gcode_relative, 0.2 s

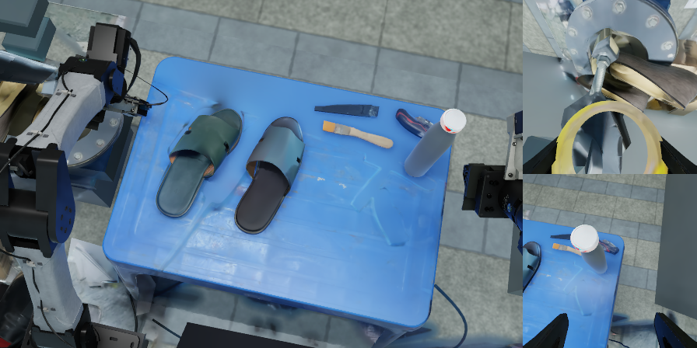R 373 -286 286, 61 12 -78, 20 -98 0, 78. L 441 443 76, 16 60 -79, -98 -2 -21, 80. Camera 54 -6 1075, 29 6 -95, 21 -98 0

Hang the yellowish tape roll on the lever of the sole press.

T1 G91 G1 X0.0 Y0.0 Z0.0 A0.0 B0.0 C0.0 S78.5
T2 G91 G1 X0.4 Y8.1 Z-0.4 A0.2 B0.0 C-0.1 S39.0
